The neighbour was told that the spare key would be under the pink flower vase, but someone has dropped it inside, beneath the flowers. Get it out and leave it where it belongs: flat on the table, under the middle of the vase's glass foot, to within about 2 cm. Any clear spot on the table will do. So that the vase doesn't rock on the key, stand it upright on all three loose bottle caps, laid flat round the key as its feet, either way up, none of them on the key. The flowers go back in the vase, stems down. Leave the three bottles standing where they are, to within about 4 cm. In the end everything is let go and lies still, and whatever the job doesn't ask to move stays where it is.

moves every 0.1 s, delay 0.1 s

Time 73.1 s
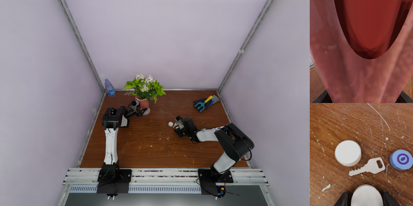C551 R546720364467576556586500551049 L480702408584495554554502416069

L501511499496500500460
L501511499495500500490
L500511498495500500490
R500490500 L501503498495500501490
R500481500 L500495498495500501490
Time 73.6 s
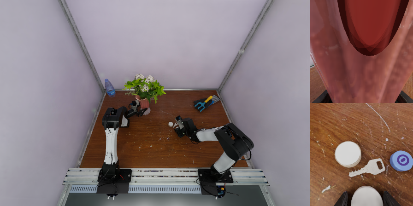C551 R546720364467576557586500551049 L480702408584495554554502416069

R500466500 L500488498496500501490
R499452501 L500480498496501500490
R499450502 L500476498497501500490
R506456497501498501506 L499468497
R514464490500496501506 L499459496
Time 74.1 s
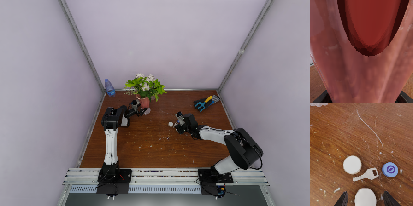C551 R545707366466574558586500551050 L481701408583498556556499417069

R528478483502491503520 L499453496
R536486482506486506517 L499446497504502499490
R526497482505486505508 L499447497507502499490
R520501481507481506513 L499448497510502498490
R517495483510477509513 L499449497513503498490
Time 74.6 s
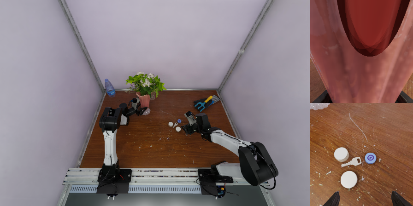C551 R558702362461571558584502554074 L481700408582506557557489419069

R515492486511481509507 L499449497515503498490
R517489486513479509507 L499449497515503498490
R513488484515476510506 L499449497515503498490
R513489485513479509500 L499450497515503498490
R511492483512480509500 L501451498516503499490
